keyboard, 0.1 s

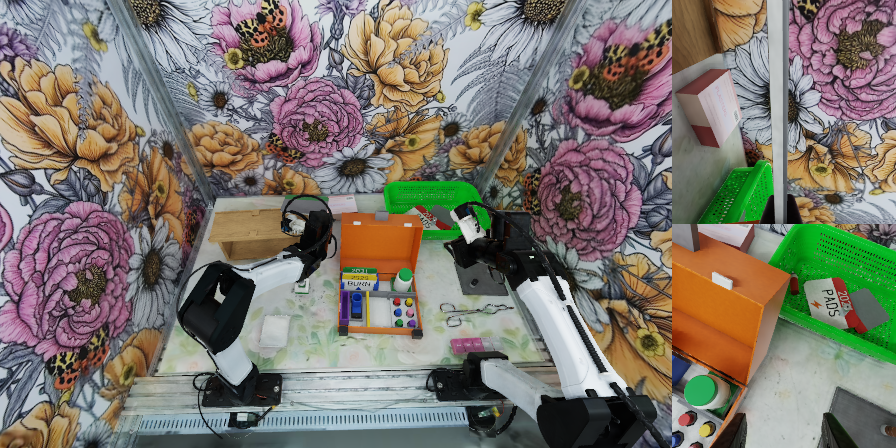R 323 617 458, -23 67 71, 91 -11 40, 45. L -39 659 601, 6 26 97, 3 -97 25, 5. Camera 881, 0 76 65, 100 0 0

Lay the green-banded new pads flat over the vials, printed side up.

R> a11 r3 w4 i2 q3 L> d5 r9 s4 k3 e2 l1 x5
